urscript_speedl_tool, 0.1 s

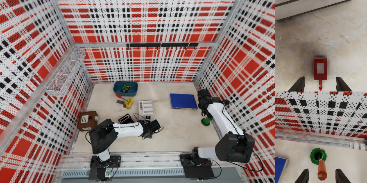R 527 695 398, 72 68 14, 18 1 -98, 38. L 58 855 321, 7 94 33, 98 0 -21, 44. Camera 896, 0 76 65, 100 0 0

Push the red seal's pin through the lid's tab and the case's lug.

speedl(in_tool([0.000, 0.000, 0.000, 0.00, 0.00, 0.00]), a=5) # right
rq_move(146) # right
speedl(in_tool([0.004, 0.004, 0.019, 0.00, 0.00, 0.00]), a=5) # left
rq_move(130) # left
